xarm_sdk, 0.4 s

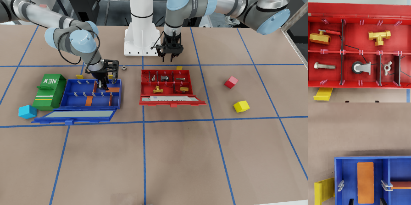R 391 -211 58, -1 0 -100, 100 -3 -1, 44. L 278 138 141, 0 1 -100, -2 -100 -1, 43. Camera 803 7 704, -41 7 -91, 5 100 5
right.set_servo_cartesian([390.9, -211.0, 57.5, -179.7, 0.2, 88.6])
right.set_gripper_position(423)
left.set_servo_cartesian([277.9, 137.9, 140.7, -179.7, -0.2, -1.2])
left.set_gripper_position(416)

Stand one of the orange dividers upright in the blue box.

right.set_servo_cartesian([389.8, -209.9, 37.4, -179.7, 0.2, 88.5])
right.set_gripper_position(419)
left.set_servo_cartesian([278.0, 137.9, 140.7, -179.7, -0.2, -1.1])
left.set_gripper_position(415)
